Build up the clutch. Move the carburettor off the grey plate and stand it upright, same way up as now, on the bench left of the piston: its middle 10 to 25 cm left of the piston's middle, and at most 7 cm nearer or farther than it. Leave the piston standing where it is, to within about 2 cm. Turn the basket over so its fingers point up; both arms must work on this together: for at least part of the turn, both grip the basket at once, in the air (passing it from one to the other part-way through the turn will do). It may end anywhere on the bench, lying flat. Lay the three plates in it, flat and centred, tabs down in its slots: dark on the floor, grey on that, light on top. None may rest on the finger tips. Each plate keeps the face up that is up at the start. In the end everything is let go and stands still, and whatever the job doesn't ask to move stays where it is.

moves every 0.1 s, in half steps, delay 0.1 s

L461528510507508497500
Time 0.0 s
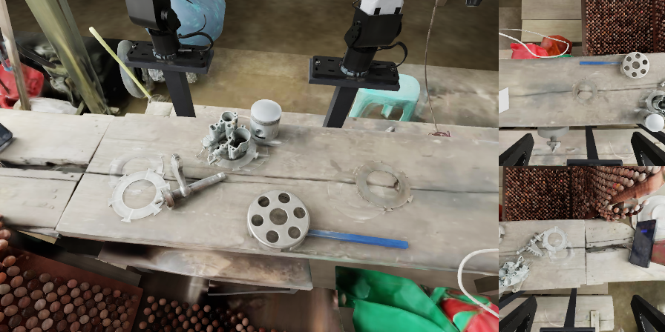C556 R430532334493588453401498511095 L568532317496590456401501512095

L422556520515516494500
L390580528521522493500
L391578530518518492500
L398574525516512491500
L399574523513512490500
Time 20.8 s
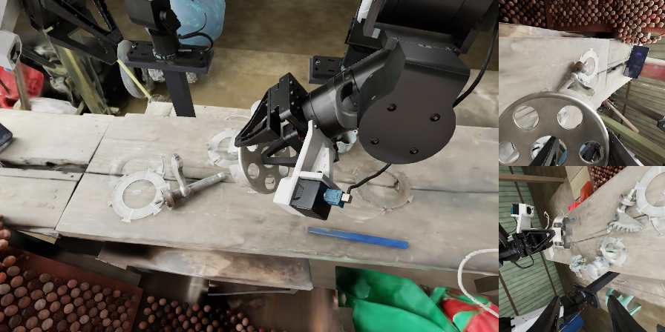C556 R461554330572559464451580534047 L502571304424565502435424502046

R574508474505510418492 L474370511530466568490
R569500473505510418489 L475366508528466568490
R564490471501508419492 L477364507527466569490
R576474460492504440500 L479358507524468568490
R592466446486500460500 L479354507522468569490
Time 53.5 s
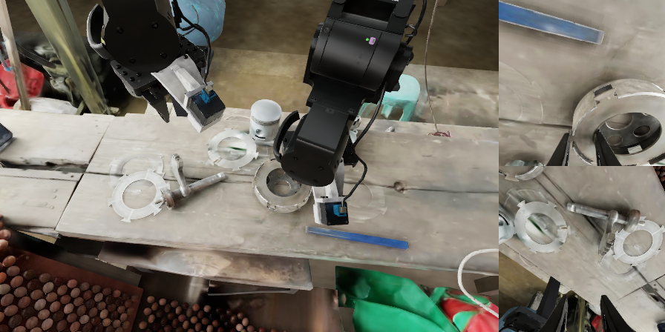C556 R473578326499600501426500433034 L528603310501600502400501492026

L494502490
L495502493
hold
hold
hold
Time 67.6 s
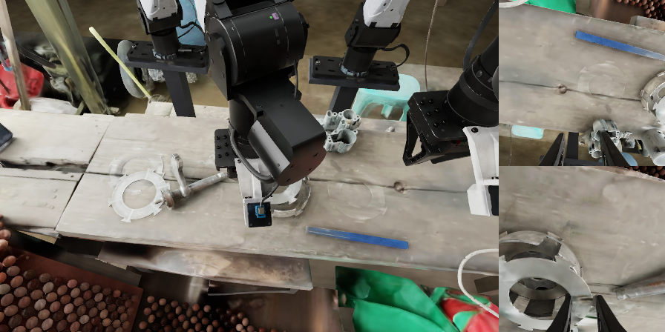C556 R502600310499600502400499491026 L562577303502600504400502492035

R498490496
R498488496
R498488496
R498490496
R498488496
R498490496
R498490496
R498488496
R498490496
R498490496
R498488496
R498490496
R498490496
R498490496
R498490496
R498490496
R502494495
R507498495497502499490
R507502497
R508508499497502499490
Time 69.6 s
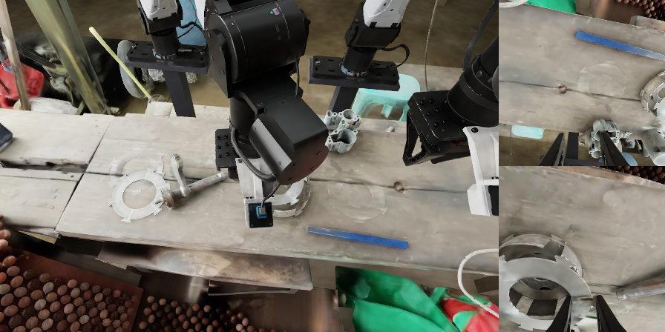C556 R503599309500600501400500491026 L562577303502600504400502492035

R514512496497502499490
R512514497
R508512499
R504510500
R502506499
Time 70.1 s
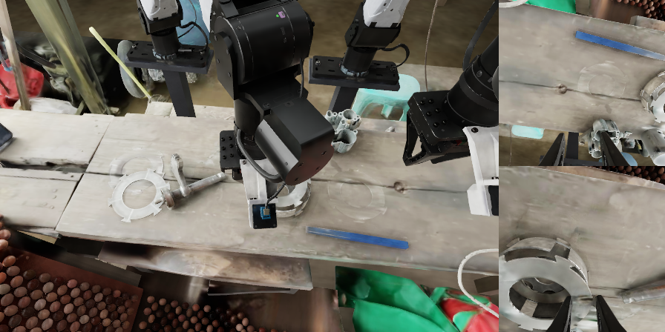C556 R505600308500600500400500492026 L562577303502600504400502492035

R502506499
R502506499
R502506499
R502506499
R502506499
R502506499
R501506502
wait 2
R499502503
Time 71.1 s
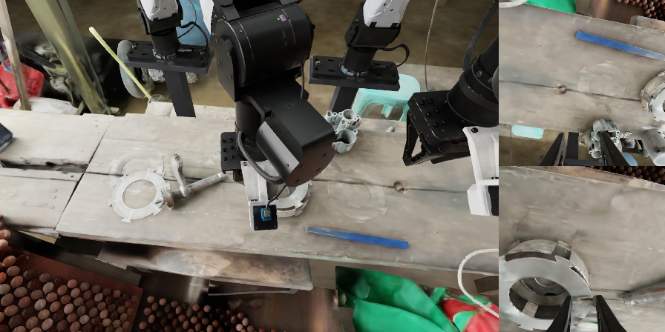C556 R505600308501600499400501493026 L562577303502600504400502492035

R497502503
R497502503
R497502503
R499502503
R499502503
R497502503
R497502503
R497502503
R499502503
R499502503
R499502503
R497502503
R500504504
R500506506502502499490
R500506506
R500506504
R500502504
R502502504
R500502504
R500502504
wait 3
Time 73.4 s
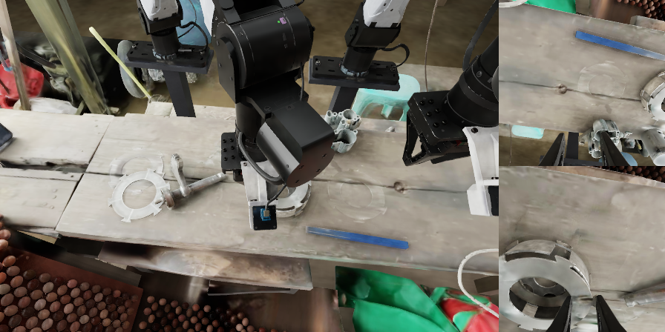C556 R505601308501600499400501493026 L562577303502600504400502492035

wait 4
R502496499
R504496498
R504496498
R504496498
R504496498
R504496498
R501496497
R501496497
R501496497
R501496497
R501496497
R501496497
R501496497
R501496497
R501496497
R501496497
R501496497
R501496497
hold
